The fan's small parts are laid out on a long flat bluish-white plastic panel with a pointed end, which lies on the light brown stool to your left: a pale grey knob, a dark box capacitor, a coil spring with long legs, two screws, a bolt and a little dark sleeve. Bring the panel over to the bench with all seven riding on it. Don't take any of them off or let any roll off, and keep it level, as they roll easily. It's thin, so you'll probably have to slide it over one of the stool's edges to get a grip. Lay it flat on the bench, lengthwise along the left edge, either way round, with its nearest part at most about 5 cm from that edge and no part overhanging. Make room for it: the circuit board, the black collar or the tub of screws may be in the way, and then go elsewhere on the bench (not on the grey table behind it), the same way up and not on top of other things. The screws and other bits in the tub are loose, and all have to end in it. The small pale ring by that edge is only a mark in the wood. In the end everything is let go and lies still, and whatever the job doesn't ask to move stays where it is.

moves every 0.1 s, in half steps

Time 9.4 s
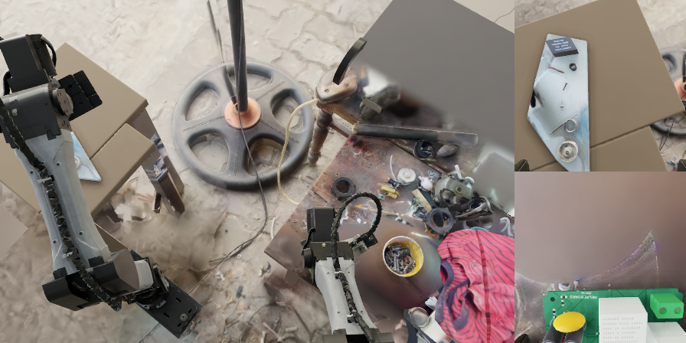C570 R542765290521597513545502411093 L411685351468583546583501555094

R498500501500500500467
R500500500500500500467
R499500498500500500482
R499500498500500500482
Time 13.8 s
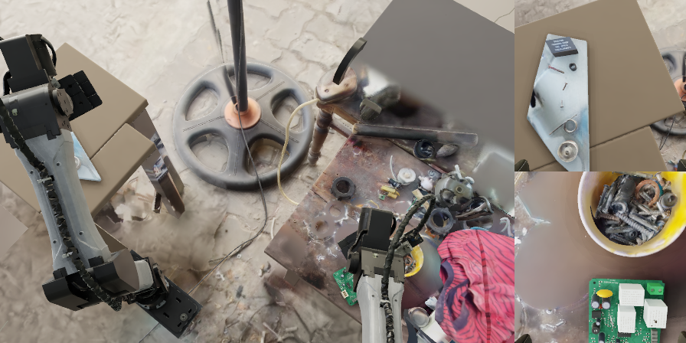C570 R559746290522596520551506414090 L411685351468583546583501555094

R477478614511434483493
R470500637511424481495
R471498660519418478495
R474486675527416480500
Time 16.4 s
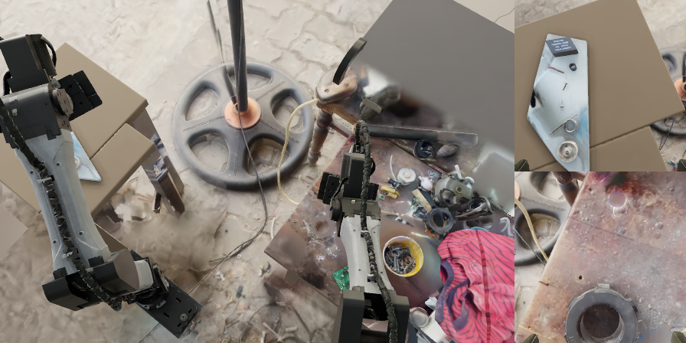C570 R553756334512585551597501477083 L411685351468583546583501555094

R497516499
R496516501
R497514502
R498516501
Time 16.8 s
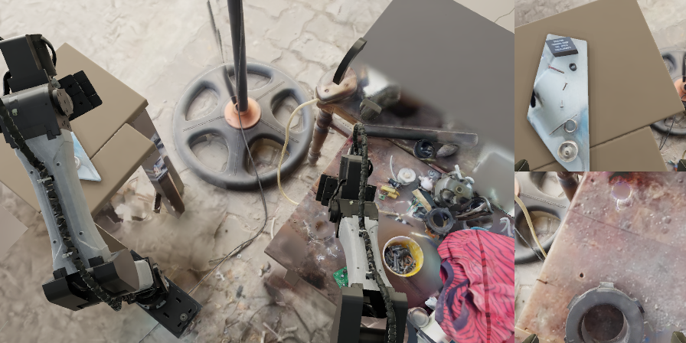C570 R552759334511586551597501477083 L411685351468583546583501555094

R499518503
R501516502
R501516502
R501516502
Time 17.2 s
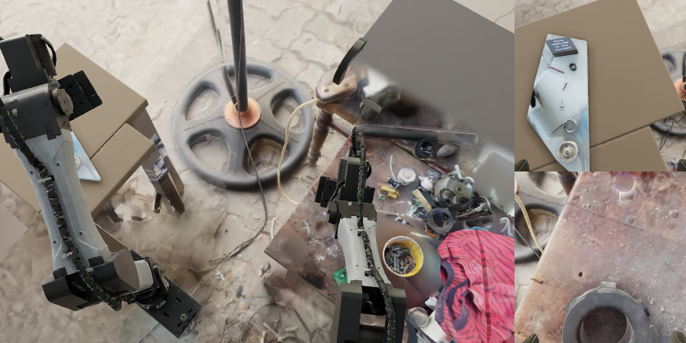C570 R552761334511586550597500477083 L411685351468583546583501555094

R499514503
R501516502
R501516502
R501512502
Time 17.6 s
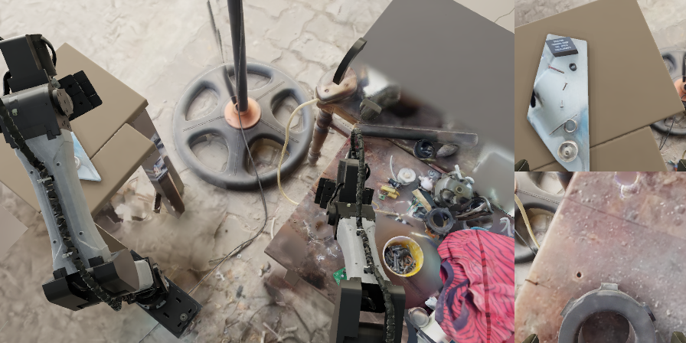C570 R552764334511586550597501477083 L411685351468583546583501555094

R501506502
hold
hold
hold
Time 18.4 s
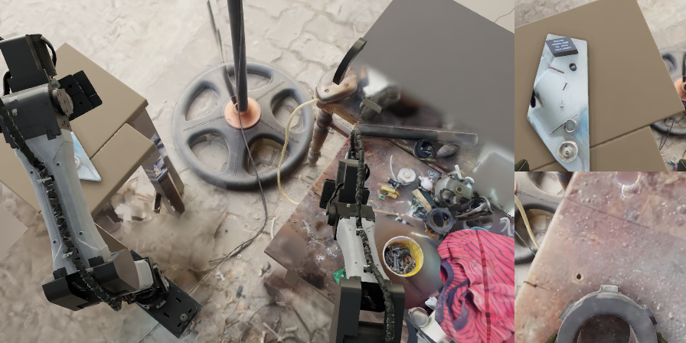C570 R552764334511585551597501477057 L411685351468583546583501555094

R500502500500500500476
R500502500500500500476
R500502500500500500476
R500498500
R500494500
R500478500
R499462498
R505440508
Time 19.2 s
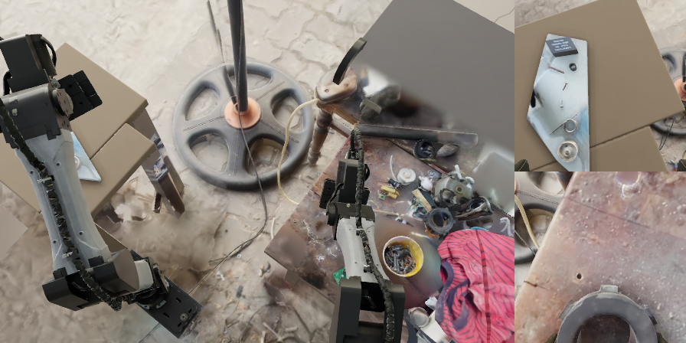C570 R552764334511586550597501477057 L411685351468583546583501555094

R512416518
R531416551
R551432574
R566464586
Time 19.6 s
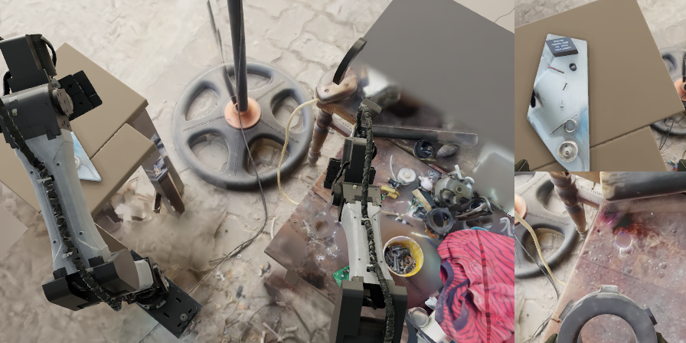C570 R555752346511583555597502477057 L411685351468583546583501555094

R578502575490498499490
R571530554486498500490
R556536542487496502490
R533542517488496500490
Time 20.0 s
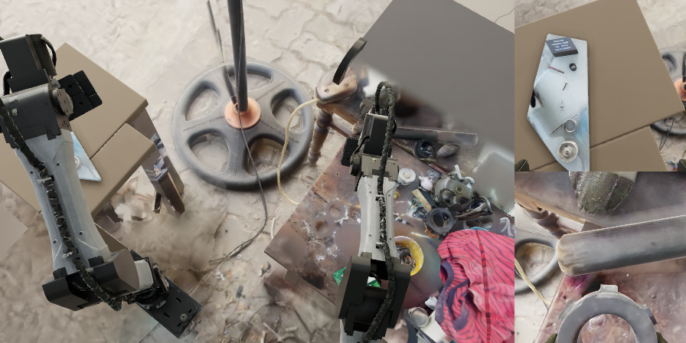C570 R565757358512584553597501476057 L411685351468583546583501555094

R518544505493496500490
R511538491494496499490
R511528495
R512516500
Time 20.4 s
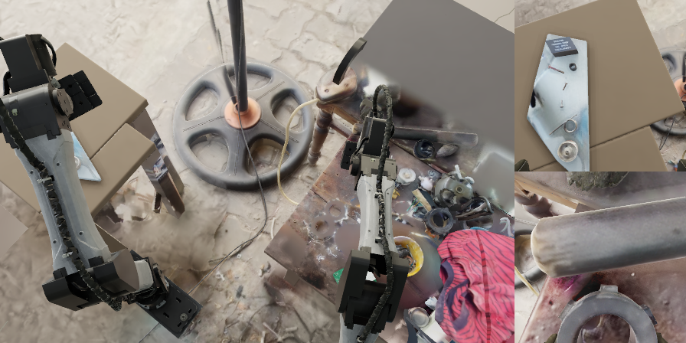C570 R565764357511586550597501477057 L411685351468583546583501555094

R514506503
R514502503
R513502501
R512502500
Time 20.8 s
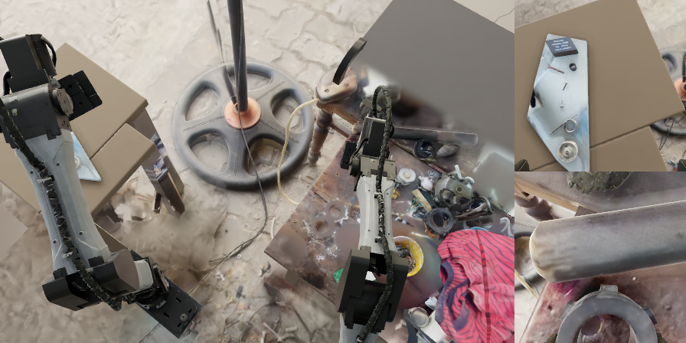C570 R565764358511586551597501477057 L411685351468583546583501555094

R513502498
R513502498
R512502497
R511502498
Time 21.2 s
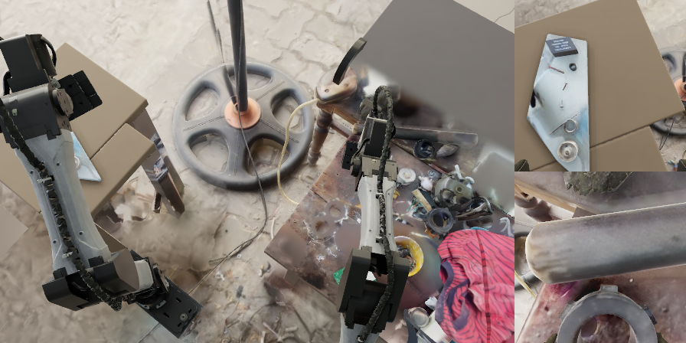C570 R566764358511585551598501478057 L411685351468583546583501555094

R506502498
hold
hold
hold
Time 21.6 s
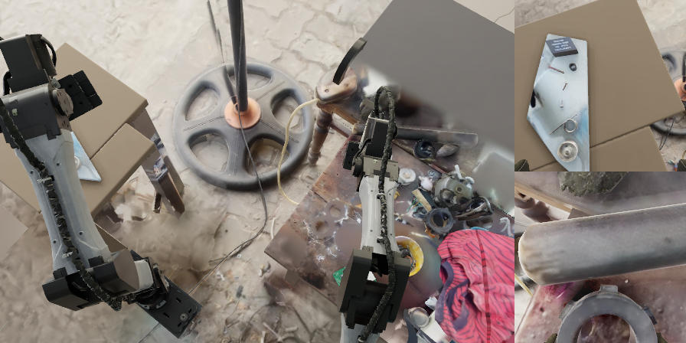C570 R567764358511585551598500478057 L411685351468583546583501555094

R501502497498500501520 L496502501
R501502497498500501520 L491506504
R499494498498500501517 L469520518495500496500
R499486498 L448534534491500494500
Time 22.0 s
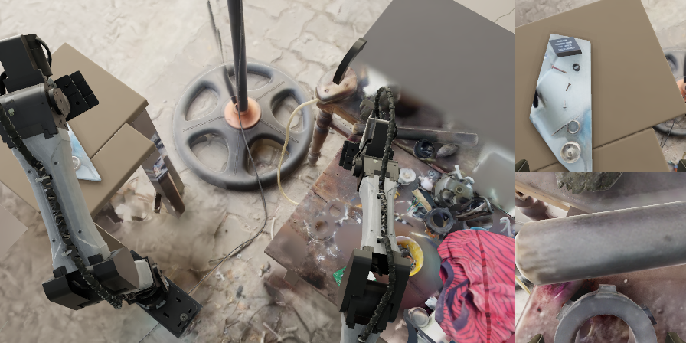C570 R567765358511585551598500478076 L408686351469584545582501557094

R499454498 L414554559485500491500
R498422501 L395566574483502489500
R502378484 L387572579485504488500
R503350465500504500500 L387578579485506488500
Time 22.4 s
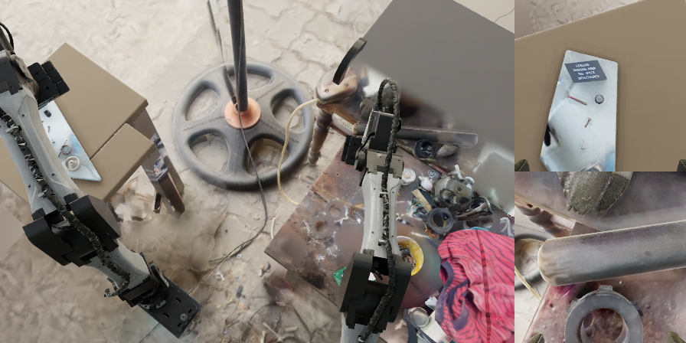C570 R567757357511586549598500478076 L389698362473590534580502560094

R506356407497508502500 L411582565488506489500
R511346371501512502500 L433590551489506491500
R515348341504516499500 L467586526493506493500
R519354344511518498500 L482572519498506497500
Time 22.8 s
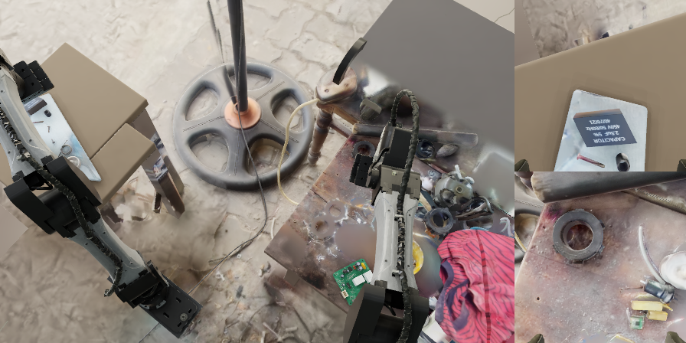C570 R569742335512590543596500474076 L378713369478594527581502559094

R520372348511520498500 L492550513
R517388348509520499500 L495532511
R516396343507520500500 L497514509
R515400334504520499500 L499510506
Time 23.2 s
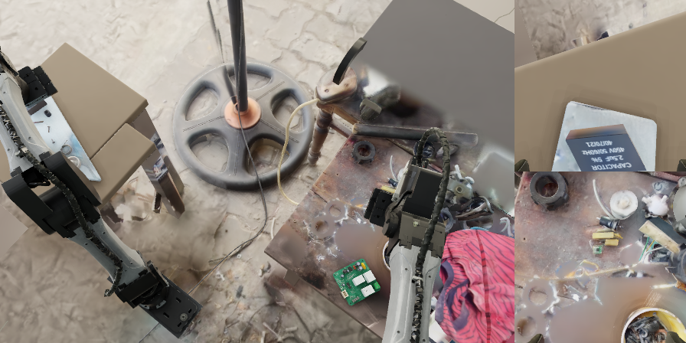C570 R572727310516589543594501465076 L377718370478593528581502558094

R514402328503520501500 L501504502
R510406326501518502500 L502504499
R505414326497516502500 L503506498
R500424325495512503500 L503506498
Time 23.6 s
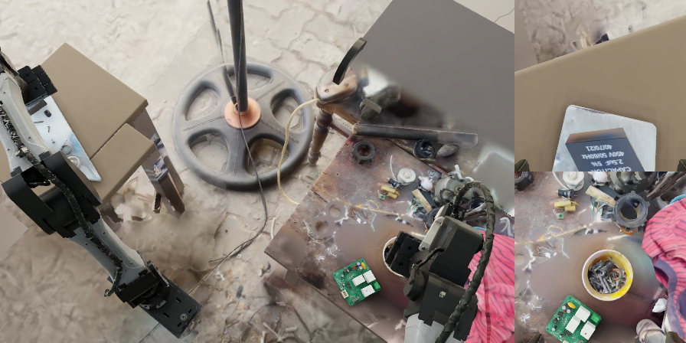C570 R577712284522588543588500453076 L377718371478593529581501558094

R493440347493508504500 L503504498
R487454367492506505500
R479474411493500504500
R480484444496496505500
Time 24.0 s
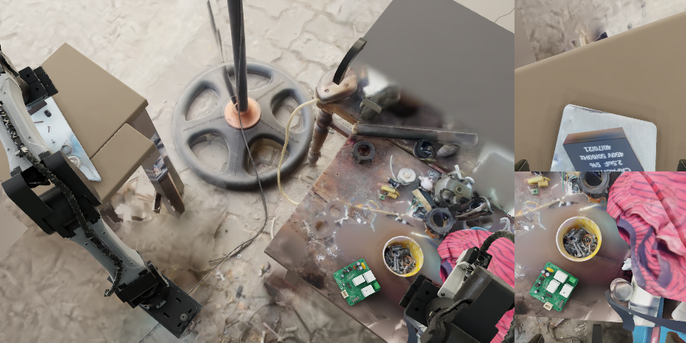C570 R579706266523589538585500448076 L377719370479593528582501558094

R480486470
R483486482
R483484489
R486484490
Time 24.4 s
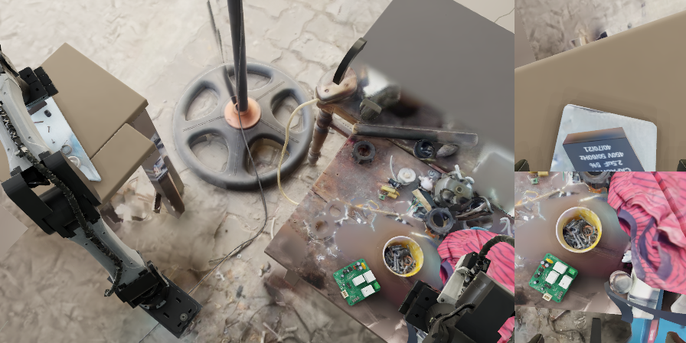C570 R578706264521590537586500449076 L377719370479594528582501558094

R487482492
R487482492
R490484492
R492490496
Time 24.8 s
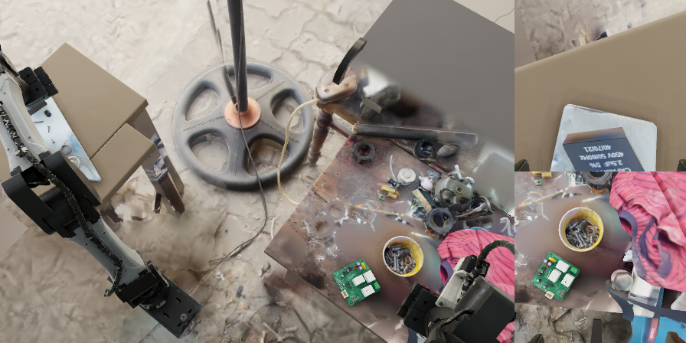C570 R577704263522589539587501450076 L377719370479594528582501558094

R497496499
hold
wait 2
L502504499
L502508499
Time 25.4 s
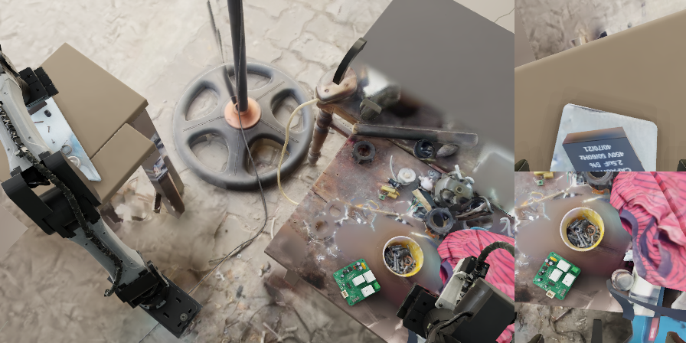C570 R576704263522589539587501450076 L378720370479594528582501558094

L503512501
L501514502501498502500
L501510504
L499510506
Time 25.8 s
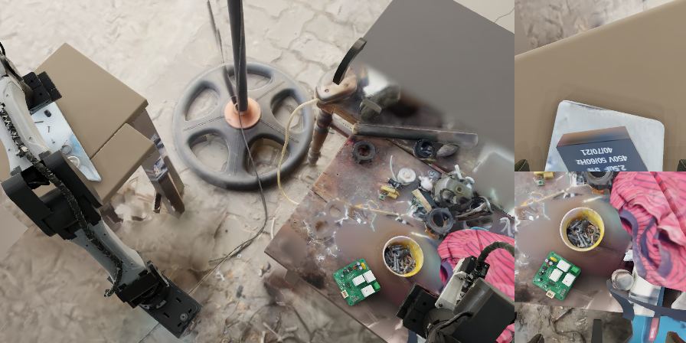C570 R576704263522589539587501450076 L378723369480594527582501558094

L500508507
L500508507
L500508507
L499510506
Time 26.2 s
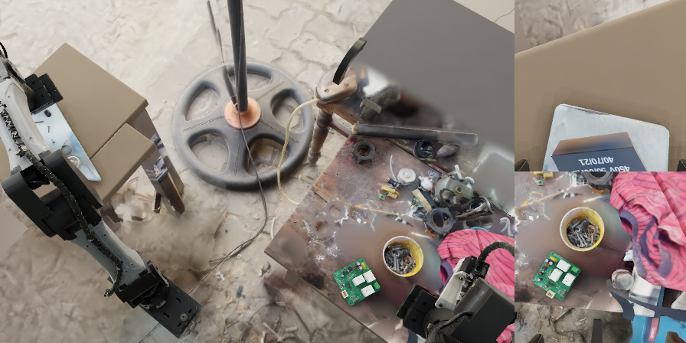C570 R576704263522589539587501450076 L378725369479594527582501558094

L499510506
L499510506
L498510508
L500508507
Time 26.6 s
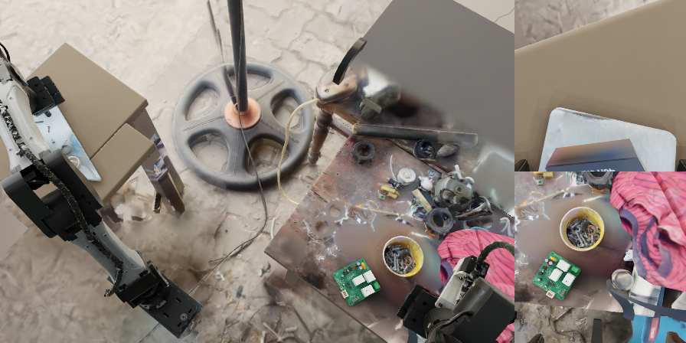C570 R576704263521589539587501450076 L378727370479594528582501558094

L500500500500500500500
hold
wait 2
L500500500500500500494
L500500500500500500494
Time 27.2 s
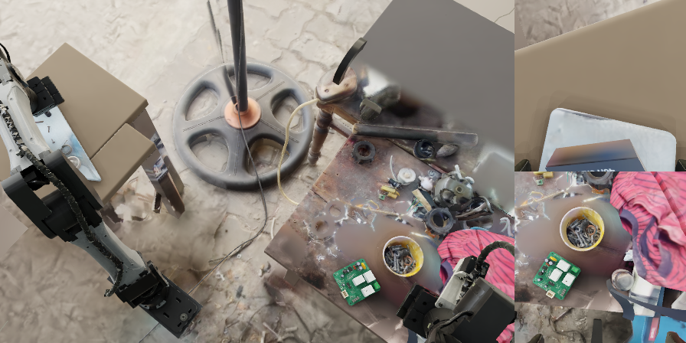C570 R576704263521589539587501450076 L378727370479594528582501558090

L500498500500500500491
L500498500500500500494
L500498500500500500480
L500498500500500500482
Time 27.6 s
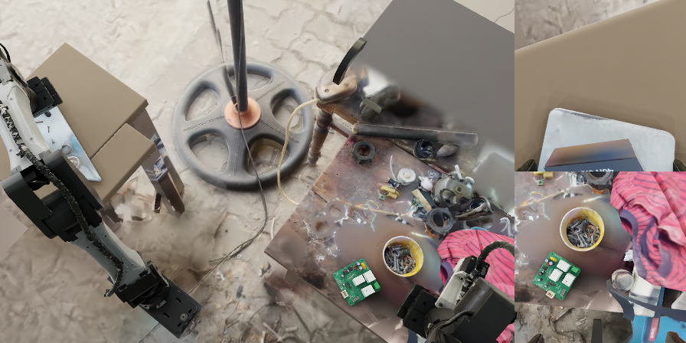C570 R576704263521589539587501450076 L378727370479594528582501558084

L500498500500500500483
L500498500500500500483
L500498500500500500483
L500494500
L500490500
L499478503
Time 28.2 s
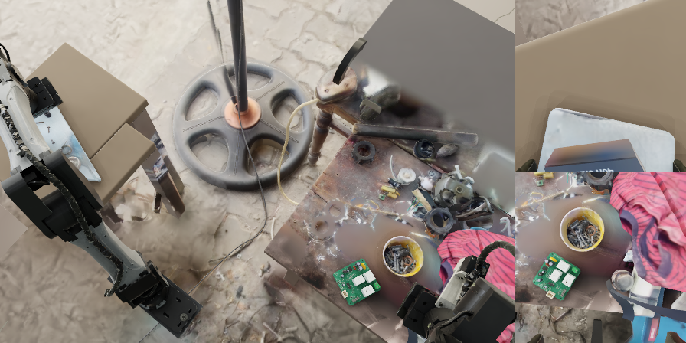C570 R576704263522589539587501450076 L378726369479594527582501558084

L498468504
L496472505
L499484503
hold
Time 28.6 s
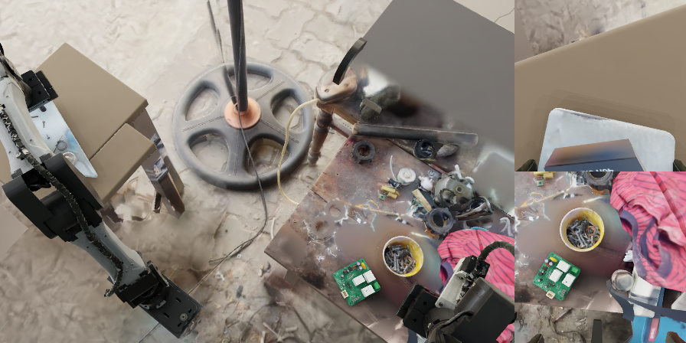C570 R576704263522589539587501450076 L378720369478593529582501558084

L500508500
L498510504
L496508505
L497508507
L496508508
L496508508
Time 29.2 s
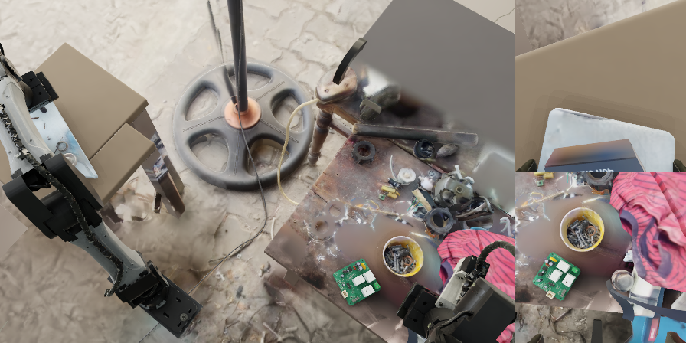C570 R576704263522589539587501450076 L378720369479594528582501558084

L496506508
L496508505
L498504504
hold
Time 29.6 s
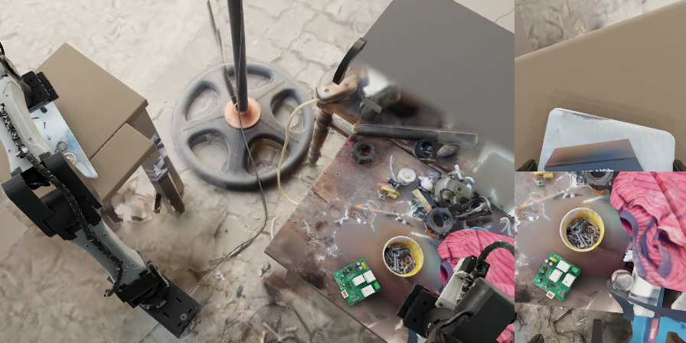C570 R576704263522589539587501450076 L378721369479594528582501558084

hold
hold
hold
hold
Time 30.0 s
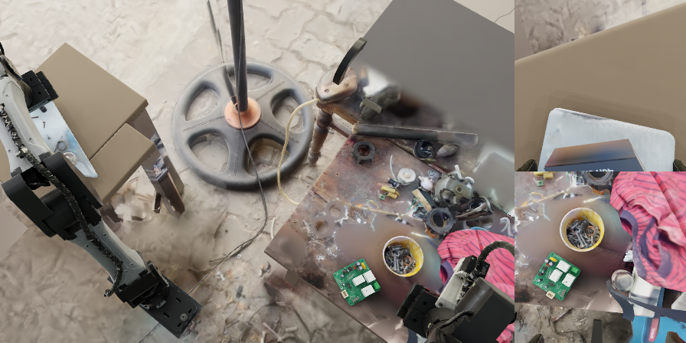C570 R576704263522589539587501450076 L378721370479594528582501558084

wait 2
L502502499
L504502499
L513502501
L520502501500504500490
L537502505500506500490
L556500509499510498490
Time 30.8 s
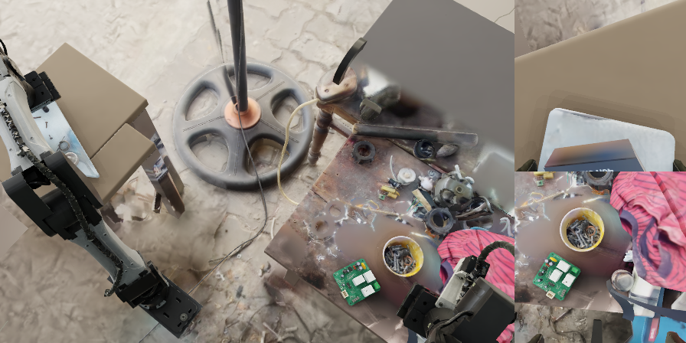C570 R576704263522589539587501450076 L380723371480594528583501556084

L585492516500514500490
L601482519503518501490
L623478520504520502490
L633474520505522504490
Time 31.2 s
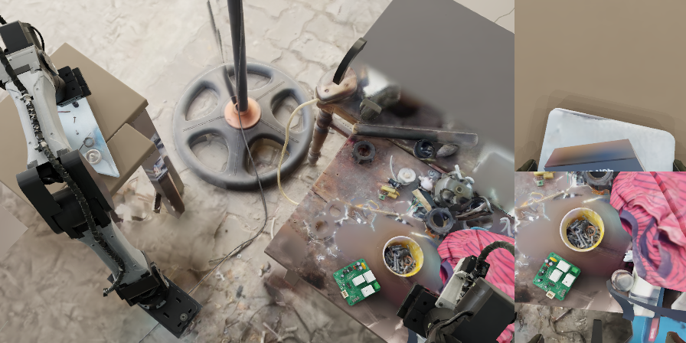C570 R576704263522589539587501450076 L397724376485595529589501545084

L641476517505522504490
L643480514504524502490
L645482505504524502490
L644484501504524502490
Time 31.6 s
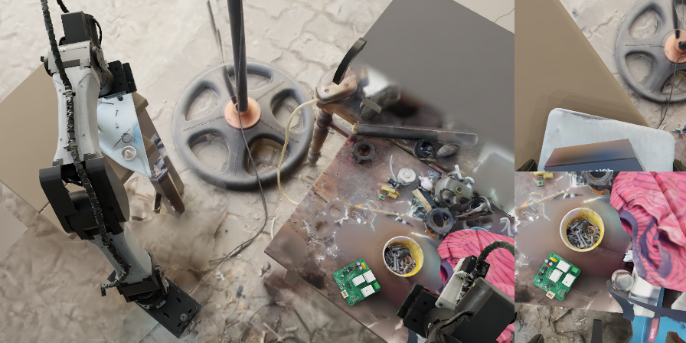C570 R576704263522589539587501450076 L423723380490594532596500528084

L645484495504524502490
L643482492504524502490
L642482486504524502490
L641484481504524502490
